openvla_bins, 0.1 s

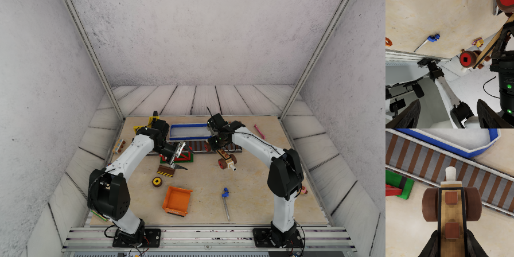R 120 89 901, -12 32 94, 91 -34 24, 31. L -17 142 752, 83 46 31, 40 -89 23, 72. Camera 880, -1 -66 -75

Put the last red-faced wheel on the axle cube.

126 125 137 127 109 113 0 128 128 128 128 128 128 200
